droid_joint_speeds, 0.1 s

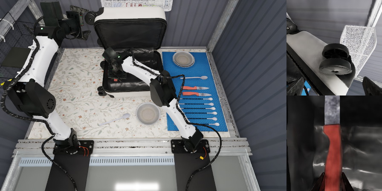R joints 47 141 132 -57 3 43, 402 108 85, 32 26 -91, 9 -97 -24, 25. L joints -3 100 105 -27 21 -85, 511 212 382, 85 -41 -33, 32 -11 94, 93. Camera -179 -47 827, 52 -1 -86, -1 -100 1

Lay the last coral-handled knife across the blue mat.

[0.00, 0.04, 0.09, -0.06, 0.00, 0.00, 1.00, 0.00, 0.00, 0.00, 0.00, 0.00, 0.00, 0.00]
